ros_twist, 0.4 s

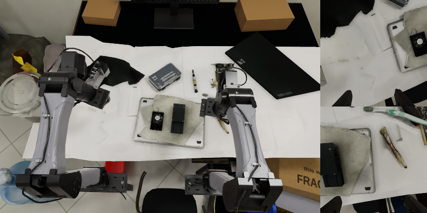R 261 -231 181, 22 -2 -97, -16 -99 -2, 86. L 286 211 255, 32 -15 -93, -39 -92 1, 60. Camera -41 -26 899, 41 2 -91, 3 -100 -1

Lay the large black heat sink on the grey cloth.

right_twist: {linear: {x: -0.004, y: -0.018, z: 0.010}, angular: {x: -0.01, y: -0.04, z: 0.02}}
right_gripper: {position: 0.086}
left_twist: {linear: {x: 0.000, y: 0.000, z: 0.000}, angular: {x: 0.00, y: 0.00, z: 0.00}}
left_gripper: {position: 0.060}
